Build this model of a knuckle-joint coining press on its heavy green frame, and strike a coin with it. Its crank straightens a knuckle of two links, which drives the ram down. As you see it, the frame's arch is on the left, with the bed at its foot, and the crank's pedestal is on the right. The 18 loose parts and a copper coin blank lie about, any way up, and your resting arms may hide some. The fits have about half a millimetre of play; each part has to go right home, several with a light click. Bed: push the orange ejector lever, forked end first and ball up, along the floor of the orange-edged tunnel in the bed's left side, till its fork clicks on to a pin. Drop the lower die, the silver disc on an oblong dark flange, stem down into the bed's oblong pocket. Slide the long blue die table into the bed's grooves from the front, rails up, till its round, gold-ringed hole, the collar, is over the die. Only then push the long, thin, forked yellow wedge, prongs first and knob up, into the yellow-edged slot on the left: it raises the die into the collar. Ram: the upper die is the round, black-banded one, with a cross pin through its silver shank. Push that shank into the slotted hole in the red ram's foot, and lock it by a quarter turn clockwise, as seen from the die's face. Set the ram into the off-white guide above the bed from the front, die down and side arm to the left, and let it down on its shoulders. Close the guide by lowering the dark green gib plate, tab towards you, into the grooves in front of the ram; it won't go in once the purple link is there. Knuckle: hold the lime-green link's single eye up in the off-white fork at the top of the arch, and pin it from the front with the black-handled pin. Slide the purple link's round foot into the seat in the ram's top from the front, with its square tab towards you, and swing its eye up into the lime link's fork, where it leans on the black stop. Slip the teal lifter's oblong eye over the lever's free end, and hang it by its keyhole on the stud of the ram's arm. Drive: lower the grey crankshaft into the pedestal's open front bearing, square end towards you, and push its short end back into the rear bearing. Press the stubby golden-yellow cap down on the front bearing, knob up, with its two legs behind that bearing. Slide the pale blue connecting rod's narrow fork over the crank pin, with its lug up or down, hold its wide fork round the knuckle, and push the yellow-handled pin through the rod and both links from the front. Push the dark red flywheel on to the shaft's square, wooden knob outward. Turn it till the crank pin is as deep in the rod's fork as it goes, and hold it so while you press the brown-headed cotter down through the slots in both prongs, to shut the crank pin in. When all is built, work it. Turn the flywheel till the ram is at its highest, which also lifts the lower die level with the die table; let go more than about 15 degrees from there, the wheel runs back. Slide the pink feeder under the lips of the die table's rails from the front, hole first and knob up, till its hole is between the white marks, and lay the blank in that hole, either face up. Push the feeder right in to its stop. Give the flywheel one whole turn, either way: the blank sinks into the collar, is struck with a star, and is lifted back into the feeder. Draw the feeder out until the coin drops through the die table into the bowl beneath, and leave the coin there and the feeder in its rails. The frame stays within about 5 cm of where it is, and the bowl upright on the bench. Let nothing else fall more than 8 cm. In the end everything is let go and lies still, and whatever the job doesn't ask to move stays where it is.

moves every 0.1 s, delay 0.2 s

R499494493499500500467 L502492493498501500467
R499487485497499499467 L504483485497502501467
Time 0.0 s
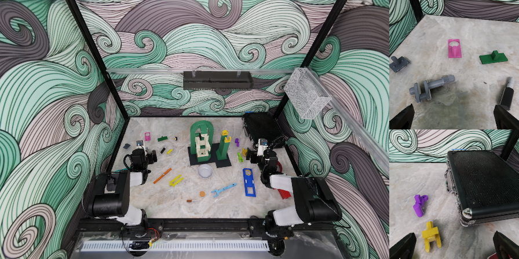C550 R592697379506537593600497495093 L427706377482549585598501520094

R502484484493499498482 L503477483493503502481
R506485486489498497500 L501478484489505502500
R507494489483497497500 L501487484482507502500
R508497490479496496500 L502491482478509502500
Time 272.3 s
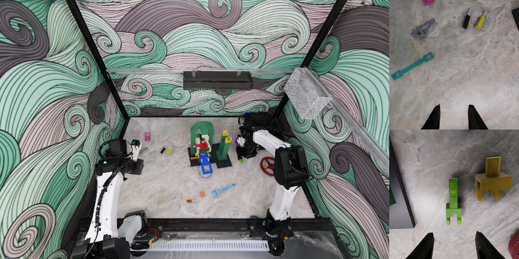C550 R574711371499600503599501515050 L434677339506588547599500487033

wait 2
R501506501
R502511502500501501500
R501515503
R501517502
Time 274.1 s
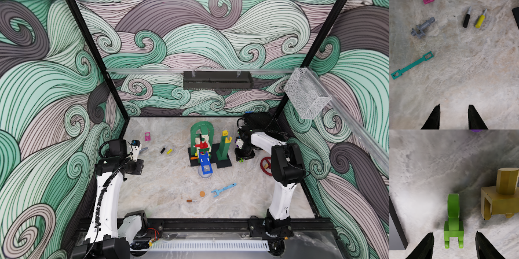C550 R573718373499600504599501515050 L434677339506588547599500488033

R502505496
R501503498
hold
hold
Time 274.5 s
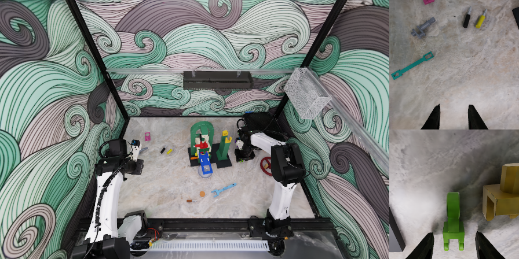C550 R574720372499600503599501515050 L433677339506588547599500488033

hold
hold
R500501499500500500460
R500500499500500500460
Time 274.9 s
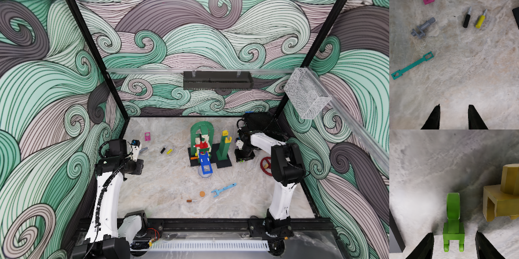C550 R574720372499600503599501515050 L433677339506588547599500488033

R500500500500500500468
R500500500500500500480
R500500500500500500480
R500500500500500500480
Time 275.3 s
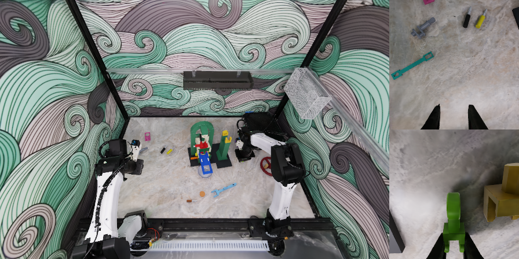C550 R574720372499600503599501515020 L433677339506588547599500488033

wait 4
R500498500
R500496500
R500491500
R500487500
R497471496503500501490
R494455492505500501490
R488440480512501502490
R484432469518503504490
R480444460519502505490
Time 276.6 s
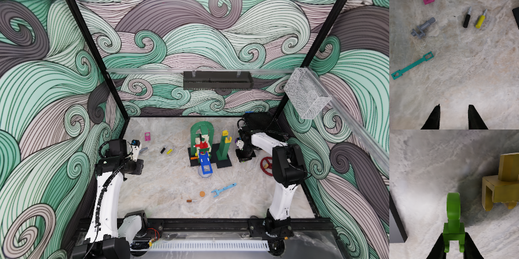C550 R573713370498600505599501515020 L433677339505588547599500488033

R481459461518502506490
R483473468517502506490
R479478474516498508490
R474476478518494509490
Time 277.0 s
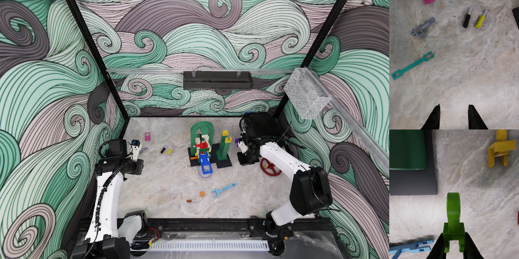C550 R568699354492598521599504516020 L433677339505588547599500488033

R475476486516493508490
R470475489514488507490
R465474492512483506490
R472479496509486505490
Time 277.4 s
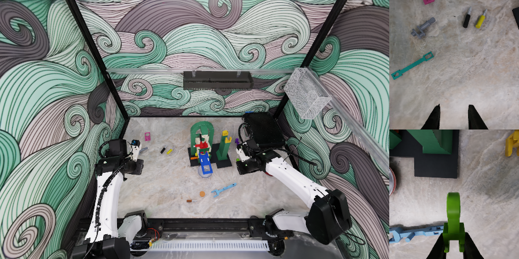C550 R561695345485594531596507526021 L433677339505588547599500488033

R471478496507484503490
R468476496507481501490
R462474493506476499490
R462476491505474497490
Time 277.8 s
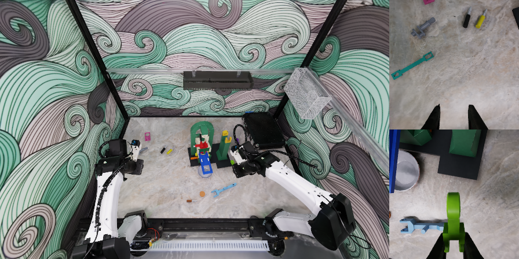C550 R552692341478593531591508541021 L433677339505588547599500488033

R470483486503475493490
R475489481502475490490
R482494479502477487490
R487498479503478485490
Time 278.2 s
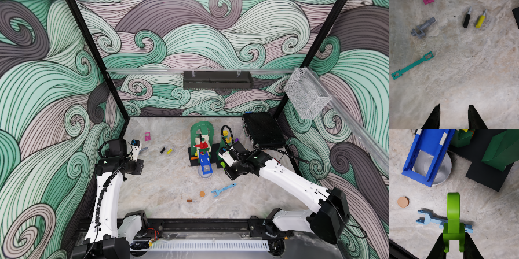C550 R541689336475594524577504564021 L433677339505588547599500488033

R490500482504480483490
R491500485504480483490
R486500491504480484490
R481500495504479485490
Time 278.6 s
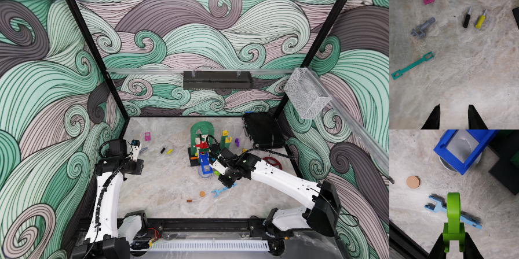C550 R536692328486597518560494580021 L433677339505588547599500488033

R472501501502478487490
R465502504501478490490
R471499506501483493490
R470501506500484496490
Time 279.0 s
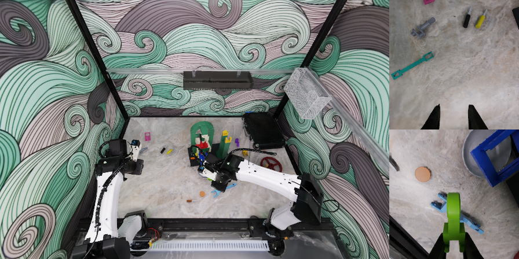C550 R527696326497599514541489591021 L433677339505588547599500488033

R467502506499483497490
R461506507497482498490
R458512506496482499490
R459515504495483501490
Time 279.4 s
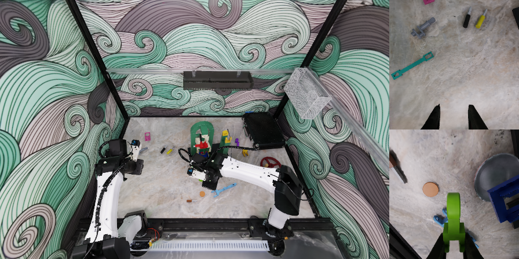C550 R517700329500599511526489596021 L433677339505588547599500488033

R461515502495484502490
R471507500496487502490
R473507500497489503490
R476507501498490504490
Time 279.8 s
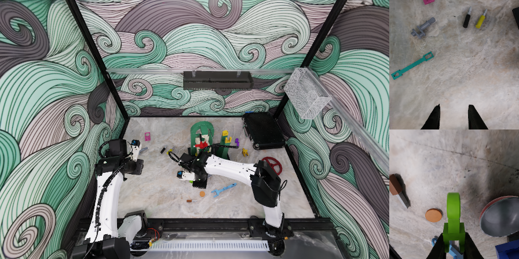C550 R506707330501600505513495599021 L433677339505588547599500488033

R476509501498491504490
R478509500498492503490
R481504500499493503490
R483501500499494504490
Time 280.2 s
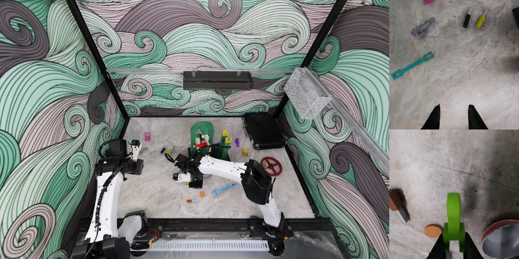C550 R502712331501600501506499600021 L433677339505588547599500488033

R485501500500495504490
R487502500500496504490
R487503500500496503490
R488503500500496503490
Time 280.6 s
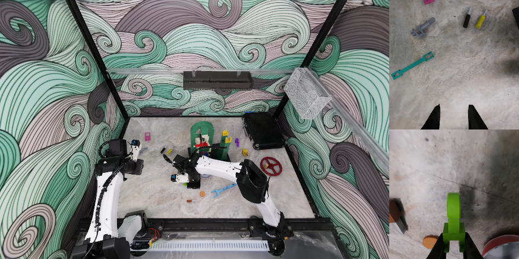C550 R500715331500600500503500600021 L433677339505588547599500488033

R488504500500496503490
R488502500500497503490
R489499500500497503490
R491497499500497503490
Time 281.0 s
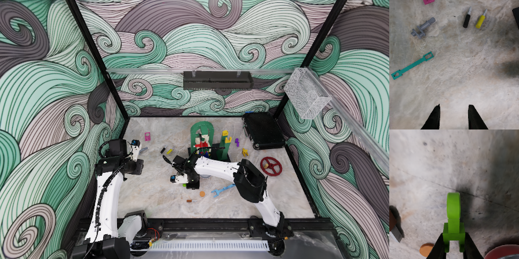C550 R499717331499600499502501600021 L433677339505588547599500488033

R491495499500498503490
R492495499501498502490
R492495500501498502490
R493495500
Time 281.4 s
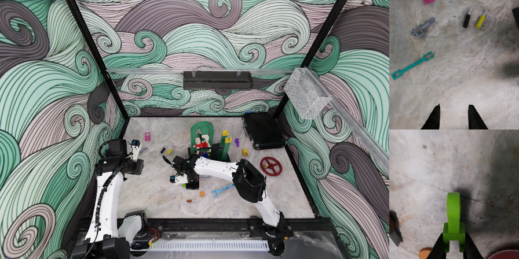C550 R498718331499600499501501600021 L433677339505588547599500488033

R495497500
hold
hold
hold
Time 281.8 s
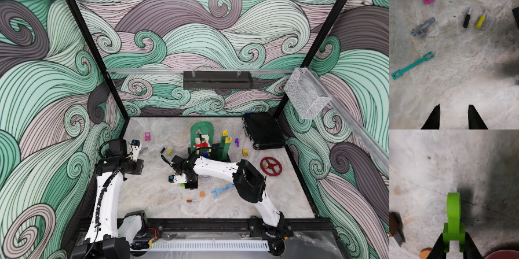C550 R496717331497600500500500600021 L433677339505588547599500488033

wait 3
R501503499
R502506499500500498490
R502506499
R503508500
R502508501500500498490
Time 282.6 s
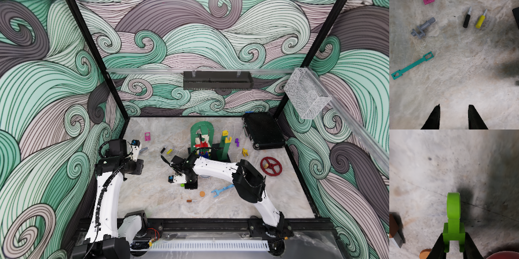C550 R496718331497600499499501600021 L433677339505588547599500488033

R502507501
R502507501500501498490
R502505502
R502503502
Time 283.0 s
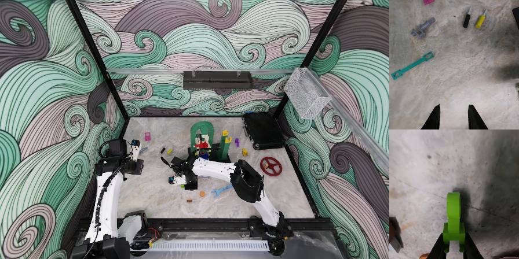C550 R496720330499600498499502600021 L433677339505588547599500488033

R502503502
R502503502
R502503502
R502503502
R502503501
R502503501
R502503501
R502502501
R502503501
R502503500
R502502500
R501502500
R501501499500500500490
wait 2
R501501499500500500520
R501501499500500500520
R501500499500500500518
R500498499
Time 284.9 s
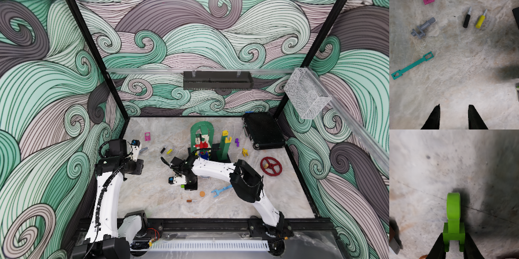C550 R496720331499600499499501600038 L433677339505588547599500488033

R501498499
R501498499
R501498499
R501498499
R501498499
R501498499
R501498499
R501498499
R501498499
R500498500
R500498500
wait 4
R500496500
R500494500
R500490500
R500486500
R501481501 L505491497499505500505
R501477502 L510483495498510501505
R499471503 L519488498497517502500
R496466503 L527499501496523502500
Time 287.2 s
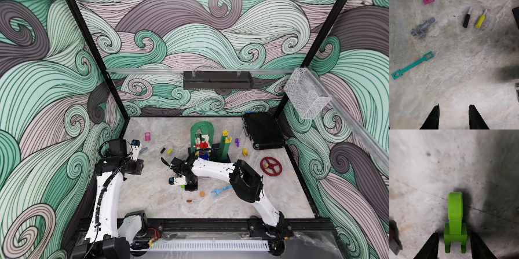C550 R497720330501600498499502600039 L434675339506589546599501486038

R498455504502501504500 L530513501494525503500
R502445503501503504500 L529517501494524503500
R503447503502503504500 L522513501496519502500
R511446505502506505500 L519513500497517502500
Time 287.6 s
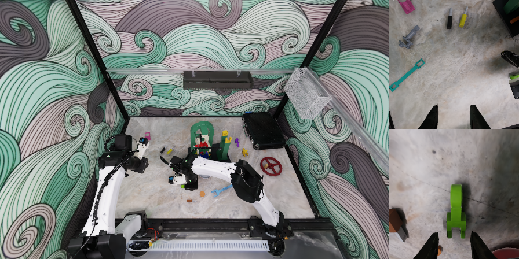C550 R497714330502600497500503600039 L442676341513591541593503464038

R520450507501509505500 L518514501497516502500
R527449508500511505500 L522516501497518502500
R522461505500509504500 L516513501498514501500
R526467504499510504500 L516513500498514501500
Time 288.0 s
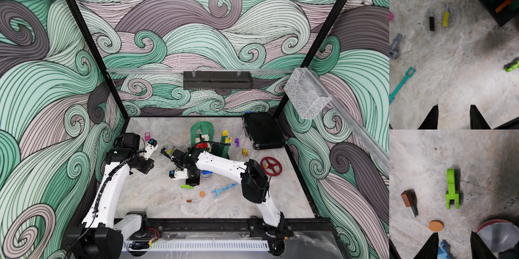C550 R501700332497600500507500600039 L448679341517592535586504449038

R530472504499511505500 L517513499498515501500
R536470506499513506500 L522516498497517501500
R526472507500511506500 L517514498497513501500
R525473508501511507500 L517514497497513501500
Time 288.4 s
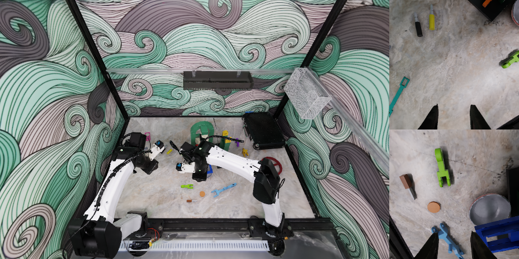C550 R511694335496600500518501598039 L452682342519593531578505437038

R528478507501511506500 L518514497498515501500
R536480508500513506500 L521517495497517501500
R526480509501510507500 L516515495497513501500
R526480509502510507500 L517514495497514501500
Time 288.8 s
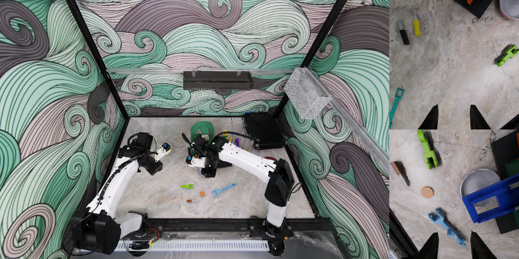C550 R521689337493600501530501595039 L457685342521594527568505427038

R529483507502510507500 L518514494498515501500
R536484508502513507500 L521517493497517501500
R526484508503510507500 L516515493497513501500
R525484508504511508500 L516515493497514501500
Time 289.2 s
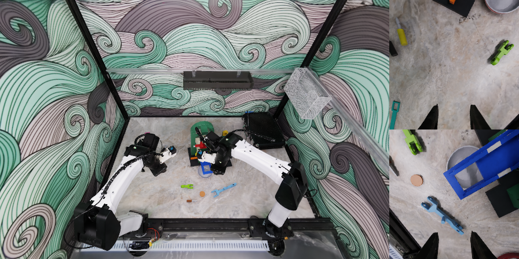C550 R533686340491600503541501591039 L463688341523595522558505418038

R526487505504511508500 L517515491497515501500
R534488504504514508500 L521518489496518501500
R539486505505517509500 L522520487496519501500
R538486504506517510500 L523521485496521502500
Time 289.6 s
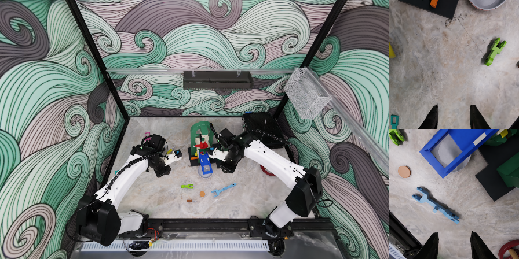C550 R544685341488599506553501585039 L468692340524596517546505411038

R530488502506514510500 L520519486496518501500
R530489503506515510500 L521520484496520501500
R531490504507517510500 L522523483496521502500
R523490505507514508500 L519520484496518501500
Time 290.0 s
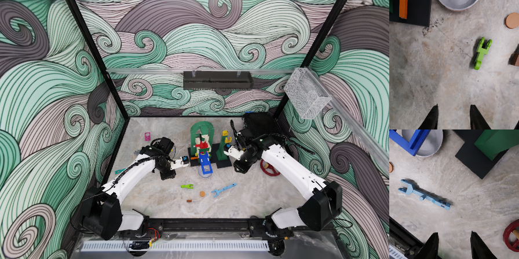C550 R558683341484598512568502573039 L474696337524596511528504404038

R524488507508515508500 L518524484496517501500
R527487510510517508500 L517528484497516501500
R521489509508514507500 L514525485497513501500
R526486510510515506500 L511526488497510500500
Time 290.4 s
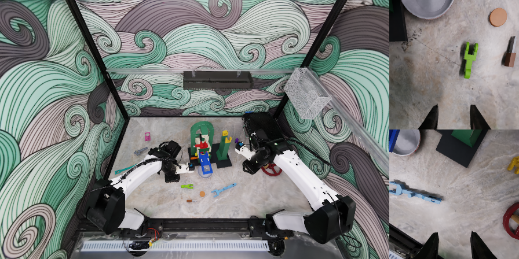C550 R569682341482597519580503559039 L480703334523597505511502401038

R527484512511516506500 L508526492498507500500
R522487510510513505500 L506523493498505500500
R525485509511514504500 L505516492498504500500
R523485508511513503500 L503507495
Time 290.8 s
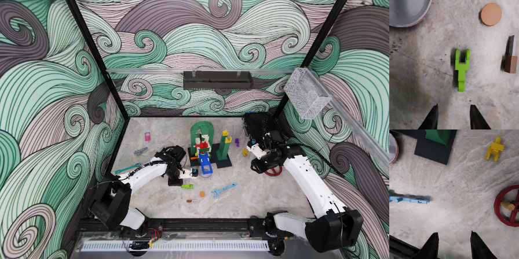C550 R580681343484595528590502543039 L483710332522597502503501400038

R524486507510513503500 L501504495
R522486505510512503500 L500505493497502500500
R517487504509510502500 L499505492497502500500
R514488503509508502500 L499505492497501500500
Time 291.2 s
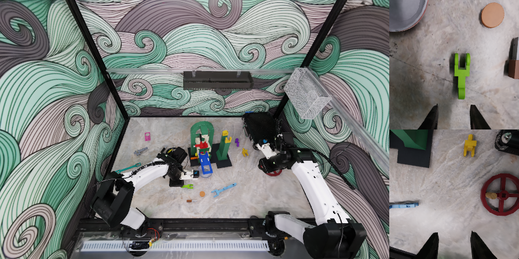C550 R588679343488593535595501530039 L484711333523597503502502400038

R511488504509507502500 L499504494
R508489505508505502500 L500501496
R506490505507504502500
R505490504507503502500
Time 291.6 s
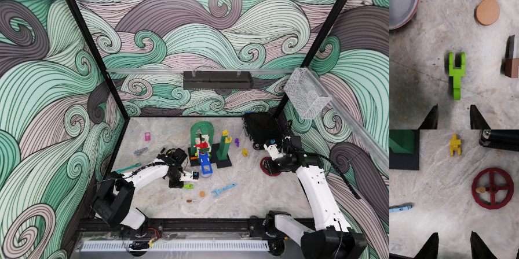C550 R592678341491591539598501522039 L484712331523597501501500400038

R506490503507504502500
R506489503508504501500
R505489503508504501500
R503490505507502501500
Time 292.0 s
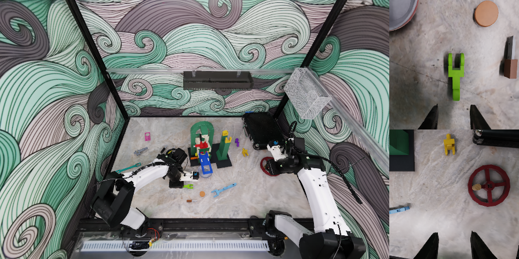C550 R595678340492591541599501517039 L484712331524597500501500400038

R502490506506501501500
R501491507506500501500
R500491507505500501500
R500491507505500501500
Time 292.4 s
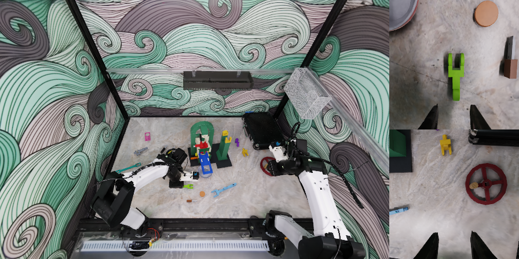C550 R596678339493590542599501515039 L484712331524597500501500400038

R500490508506500501500
R500491507505500501500
R500491506505500501500
R500493504503500500500
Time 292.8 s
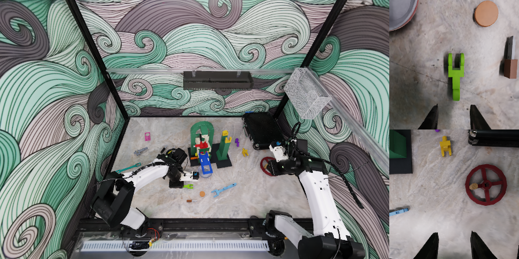C550 R596678340492589544599501515039 L484712331524597500501500400038

R500494503
R500495502
R500497501
hold
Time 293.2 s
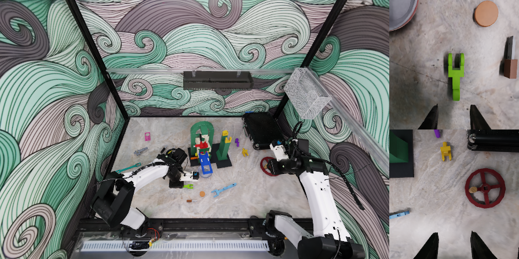C550 R596676341492588546599501515039 L484712331524597500501500400038

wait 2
L501505500
L503510499
L503515498
L504516500
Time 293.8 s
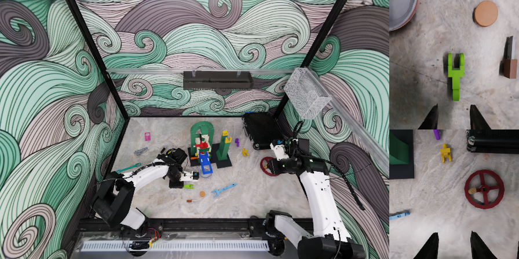C550 R596676341492588547599501515039 L484713330523597500501499400038

L505512503502498500500
L506509505503498500500
L505508506503498500500
L503508506502498500500
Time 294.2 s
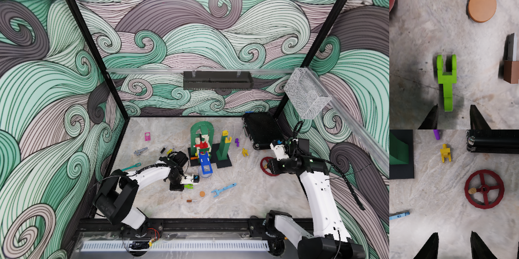C550 R596676341492588547599501515039 L485717328522597498500498400038

L501508506
L501508506
L501507506
L501506505
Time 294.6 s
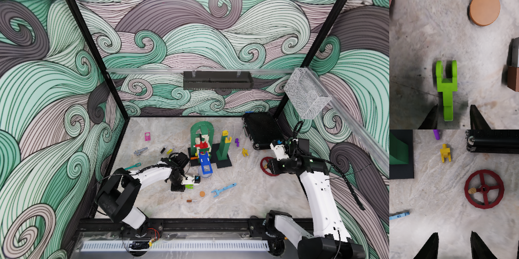C550 R596676341492588547599501514039 L486719329523597498500498400038

L501504505
L501503505
L501503504
L500502504
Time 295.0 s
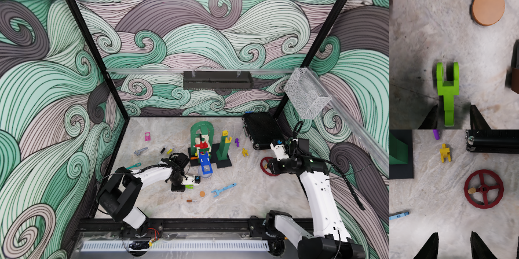C550 R596676341492588547599501514039 L486720329523597499500499400038

L500502503
L499501503
hold
hold
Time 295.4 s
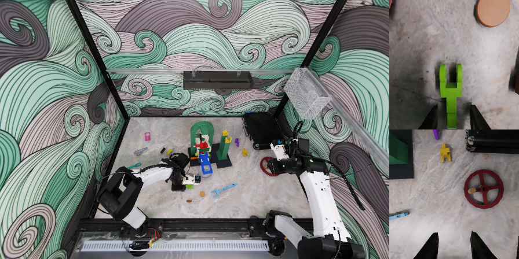C550 R596676341492588547599501514039 L486720330523597500501500400038

hold
hold
L500500500500500500462
L500500500500500500462
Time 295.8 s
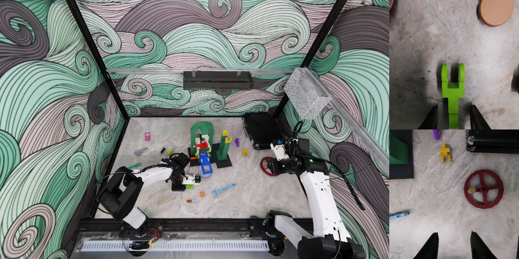C550 R596676341492588547599501514039 L486720330522597500501500400038

L500500500500500500483
L500500499500500500491
L500500499500500500491
L500500499500500500491
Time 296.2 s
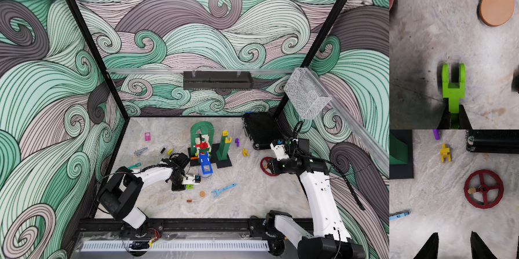C550 R596676341492588546599501514039 L486720330522597500501500400010

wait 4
R494487500502500501500 L500498499
R488474500504501502500 L500496500
R475473506507504505500 L500492500
R466480511508506508500 L500488499
R469493511506507509500 L500487500
R470494515507509511500 L502476501
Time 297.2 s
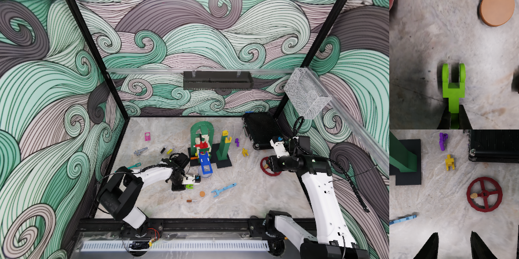C550 R589668342489585552599504516039 L486720330522598500501500400010

R468494518509510512500 L505465503501500498491
R467495517509509512500 L507461505502499497491
R465495515509510514500 L513458503501497492491
R463493514509510516500 L517459498498495489491
